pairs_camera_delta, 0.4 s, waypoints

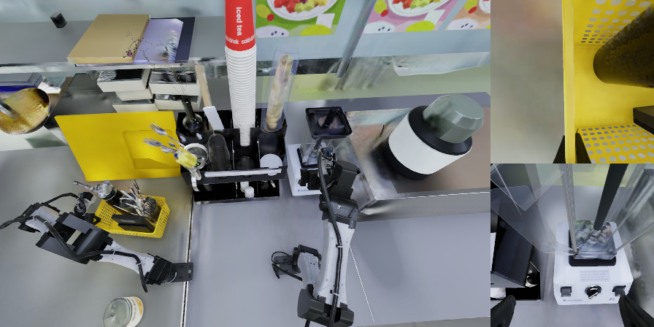R 256 24 756, -2 -40 92, 100 -4 1, 92. L -639 244 889, 16 21 96, 98 3 -17, 4. Camera 974, -1 -53 -85

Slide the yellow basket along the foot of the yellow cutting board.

R: position x=+0 y=+0 z=+0 | L: position x=+2 y=-62 z=+37 rotation rx=+0.1 ry=-1.7 rz=-9.0 grip=-4
